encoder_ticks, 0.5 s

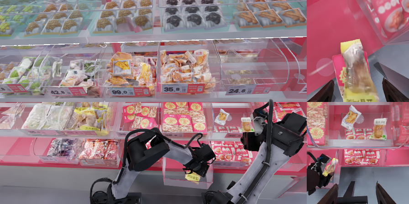R joints -48 46 67 -81 -27 -38, 161 -313 162, 64 -3 -77, -4 -100 0, 55. L joints -68 118 67 -17 -11 -32, 194 -139 -120, 33 -26 -91, -56 -83 3, 73. Camera -240 34 750, 74 5 -67, 2 -100 -6
1503,2573,2811,1124,1744,1619,55,1272,3396,2809,1854,1919,1684,73

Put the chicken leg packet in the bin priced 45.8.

1503,2573,2811,1124,1744,1619,55,1266,3457,2795,1918,1899,1680,74
